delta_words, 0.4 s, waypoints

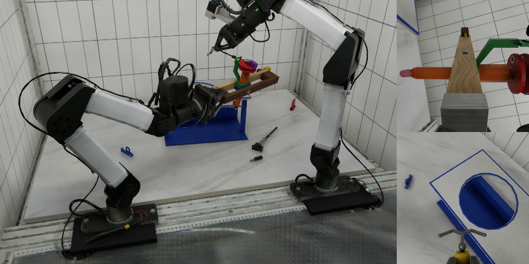R 62 310 1093, -60 69 41, 50 -8 86, 11. L 67 422 973, 72 0 70, 17 -97 -18, 24. Camera 685, 0 49 87, 100 0 0

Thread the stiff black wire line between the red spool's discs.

R right 6 down 2 near 5 tipaway 0 close 11 L right 0 tipaway 0 close 24
